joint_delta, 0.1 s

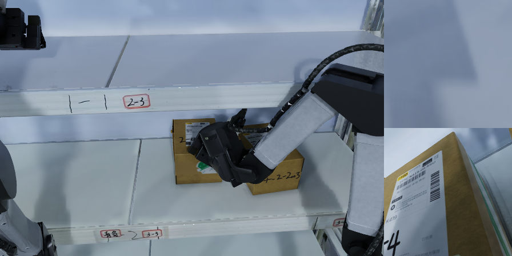R joints 53 100 39 32 43 55, 338 -48 97, 93 11 -35, -10 -84 -53, 93. L joints 19 67 102 -70 15 11, 276 357 411, 83 1 -55, 0 -100 -1, 93. Camera -346 50 573, 86 -6 -51, -7 -100 0

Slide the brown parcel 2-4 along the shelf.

R498525471517458512500
